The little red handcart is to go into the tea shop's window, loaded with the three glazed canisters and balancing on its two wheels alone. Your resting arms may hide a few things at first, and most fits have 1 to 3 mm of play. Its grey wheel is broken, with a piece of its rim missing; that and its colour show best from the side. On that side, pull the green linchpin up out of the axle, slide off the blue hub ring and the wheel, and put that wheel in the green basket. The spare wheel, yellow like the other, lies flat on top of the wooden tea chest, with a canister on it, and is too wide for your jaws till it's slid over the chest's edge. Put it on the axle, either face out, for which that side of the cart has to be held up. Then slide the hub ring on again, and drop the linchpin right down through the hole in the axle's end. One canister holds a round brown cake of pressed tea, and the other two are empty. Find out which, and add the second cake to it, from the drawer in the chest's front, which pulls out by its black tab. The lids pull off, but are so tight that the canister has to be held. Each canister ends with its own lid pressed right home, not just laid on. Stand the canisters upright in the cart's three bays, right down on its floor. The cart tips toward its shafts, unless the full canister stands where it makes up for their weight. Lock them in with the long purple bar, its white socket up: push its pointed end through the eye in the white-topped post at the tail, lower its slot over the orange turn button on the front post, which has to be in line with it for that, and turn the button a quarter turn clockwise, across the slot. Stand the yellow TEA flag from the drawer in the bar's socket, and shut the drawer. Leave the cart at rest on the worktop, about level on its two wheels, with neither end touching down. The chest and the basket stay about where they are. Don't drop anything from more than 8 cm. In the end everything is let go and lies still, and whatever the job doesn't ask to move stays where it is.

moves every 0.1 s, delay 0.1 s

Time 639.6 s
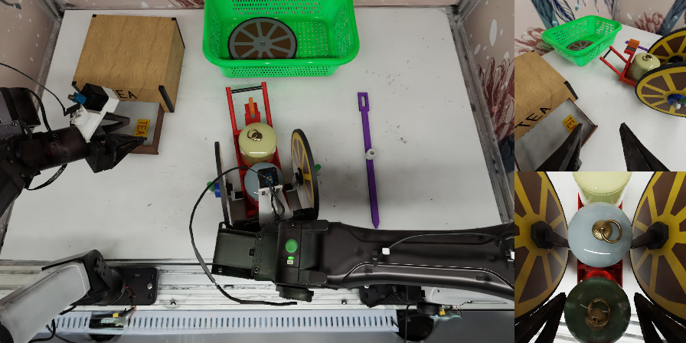C570 R506650277494588548598497518087 L437637320567555550562496422047

R502458493 L510505483500509497460
R501450494 L520510466501517495460
R505451498 L530516448501525493473
R509456500500502497500 L536519437500530492495
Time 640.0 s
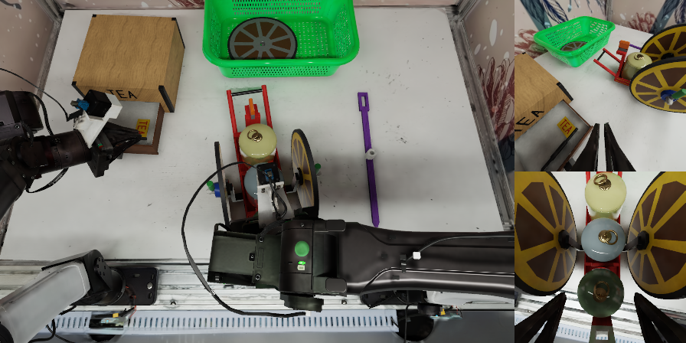C570 R505638275491587548598499519087 L440639316571554545555496417003

R532467503500502496500 L539516433501532491500
R552475505501503497500 L540514432502533490500
R570484508502504497500 L541516429501534488500
R576490511503504496500 L539516429501533488500
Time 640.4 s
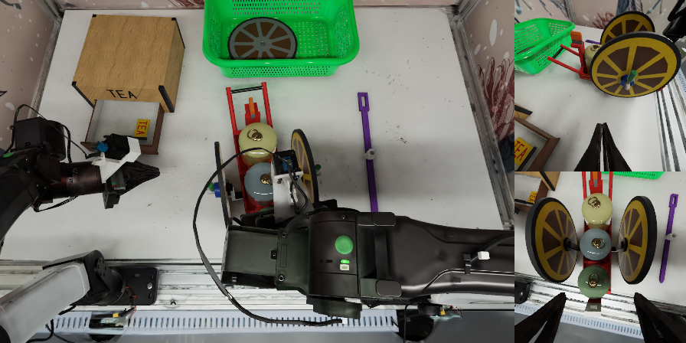C570 R513627275490587549598501518087 L451645299584549521528494404000

R573499519504505495500 L537514430501532488500
R569505525504504495500 L536511432502531488500
R561512534504504495460 L533510437501529488500
R553516541505502495460 L530510441500526489500
